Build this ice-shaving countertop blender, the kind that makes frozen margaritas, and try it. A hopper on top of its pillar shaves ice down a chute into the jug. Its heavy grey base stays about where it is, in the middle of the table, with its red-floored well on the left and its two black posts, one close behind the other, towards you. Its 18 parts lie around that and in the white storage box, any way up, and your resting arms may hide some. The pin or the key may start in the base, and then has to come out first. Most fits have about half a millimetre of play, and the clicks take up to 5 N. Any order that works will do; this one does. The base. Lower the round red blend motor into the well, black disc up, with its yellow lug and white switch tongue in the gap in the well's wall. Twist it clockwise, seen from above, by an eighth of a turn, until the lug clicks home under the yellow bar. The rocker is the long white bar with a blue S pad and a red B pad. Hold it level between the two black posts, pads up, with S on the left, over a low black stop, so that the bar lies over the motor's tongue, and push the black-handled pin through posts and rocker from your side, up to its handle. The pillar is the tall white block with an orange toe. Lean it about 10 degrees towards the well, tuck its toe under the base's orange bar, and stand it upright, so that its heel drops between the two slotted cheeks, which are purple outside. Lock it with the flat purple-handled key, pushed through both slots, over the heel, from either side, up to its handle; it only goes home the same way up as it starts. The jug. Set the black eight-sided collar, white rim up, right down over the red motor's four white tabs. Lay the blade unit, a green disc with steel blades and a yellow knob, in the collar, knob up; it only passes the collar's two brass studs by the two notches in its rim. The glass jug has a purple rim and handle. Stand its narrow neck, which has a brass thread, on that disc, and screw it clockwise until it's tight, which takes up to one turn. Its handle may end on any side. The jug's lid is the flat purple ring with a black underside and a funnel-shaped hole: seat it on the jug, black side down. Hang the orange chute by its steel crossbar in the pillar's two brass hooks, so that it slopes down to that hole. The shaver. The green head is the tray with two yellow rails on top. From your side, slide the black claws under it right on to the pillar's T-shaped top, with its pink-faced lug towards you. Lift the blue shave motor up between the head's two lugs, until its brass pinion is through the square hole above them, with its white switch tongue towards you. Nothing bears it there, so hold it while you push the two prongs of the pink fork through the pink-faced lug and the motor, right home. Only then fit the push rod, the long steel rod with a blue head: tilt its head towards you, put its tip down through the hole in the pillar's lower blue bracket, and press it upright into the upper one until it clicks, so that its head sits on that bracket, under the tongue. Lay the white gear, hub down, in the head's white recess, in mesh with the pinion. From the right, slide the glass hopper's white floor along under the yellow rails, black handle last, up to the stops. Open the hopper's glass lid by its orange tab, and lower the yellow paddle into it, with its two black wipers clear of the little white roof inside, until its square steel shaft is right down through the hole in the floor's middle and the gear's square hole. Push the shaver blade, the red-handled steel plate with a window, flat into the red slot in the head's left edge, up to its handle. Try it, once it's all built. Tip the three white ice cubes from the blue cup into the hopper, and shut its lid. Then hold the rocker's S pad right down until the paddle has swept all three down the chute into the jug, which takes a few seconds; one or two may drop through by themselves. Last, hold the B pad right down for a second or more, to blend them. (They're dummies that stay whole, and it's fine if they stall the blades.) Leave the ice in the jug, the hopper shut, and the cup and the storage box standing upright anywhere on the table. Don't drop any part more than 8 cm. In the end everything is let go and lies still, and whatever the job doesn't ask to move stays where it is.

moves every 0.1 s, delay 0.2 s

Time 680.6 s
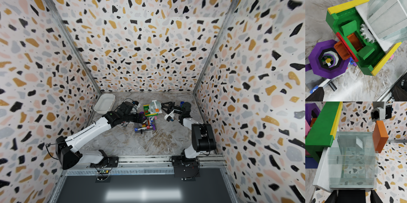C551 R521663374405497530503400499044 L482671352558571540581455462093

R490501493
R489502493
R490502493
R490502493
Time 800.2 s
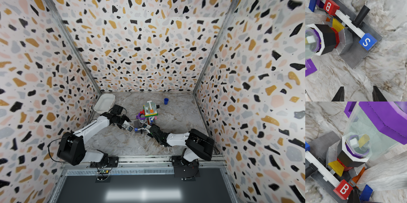C551 R495707351456550575559454566000 L454701355543587524445546431039

R496509504 L499492499501503500500
R497508503 L500491499502503500500
R497506502 L501491500502503500500
R498504501 L501491500502503500500
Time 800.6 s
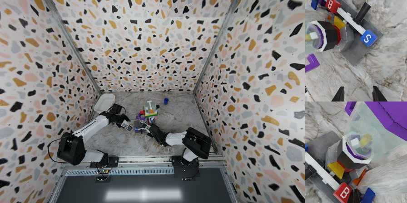C551 R495709352456550575559454566000 L453700355543587524445547431039

R498504501 L501491500502502500500
R499505501 L501491501502502500500
R499505500 L501491501
R499505500 L501491501502502500500
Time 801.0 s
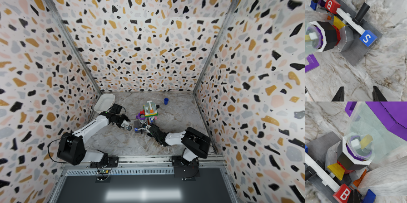C551 R494709353455549575559454566000 L453700355543587524444547431039

R499505500 L501491501502502500500
R499505500 L501491501502502500500
R499505500 L501492501
R499505500 L501495500
R500504500 L500497499
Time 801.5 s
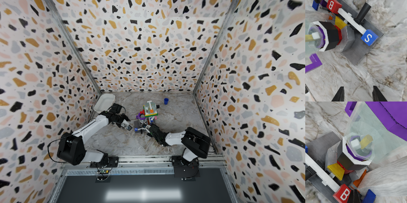C551 R494709353455549575559454566000 L453699356544587524444547432039

R500503500 L500497499
L501497499
L501497500
L501497500
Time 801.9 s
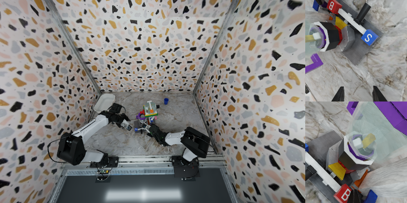C551 R494709353454550574558454567000 L453698355544587524443547432039

L501497500
L501497500
L501497500
L501497500
L501497500
L501497500
L500498500
hold
